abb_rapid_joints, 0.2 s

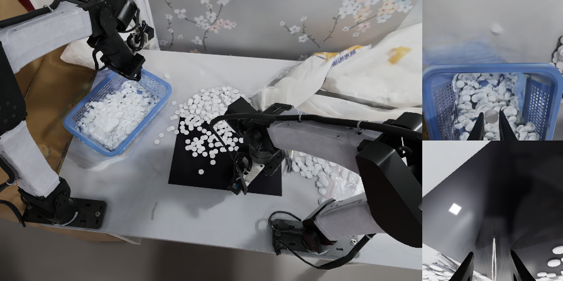R joints 45 85 42 -46 10 -103, 179 -175 18, 13 -10 -99, 54 84 -1, 37. L joints -17 106 84 -58 3 10, 369 191 101, 17 -9 -98, -46 -89 0, 15. Camera -106 -81 704, 44 6 -90, 11 -99 -1
T_ROB_R: MoveAbsJ [44.7,85.3,42.0,-45.9,9.9,-102.9], vmax, fine, tool0;
T_ROB_R: g_MoveTo 37.3;
T_ROB_L: MoveAbsJ [-17.2,105.8,84.3,-57.9,2.5,10.4], vmax, fine, tool0;
T_ROB_L: g_MoveTo 14.8;

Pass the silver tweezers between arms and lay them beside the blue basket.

T_ROB_R: g_MoveTo 0.0;
T_ROB_L: g_MoveTo 9.1;
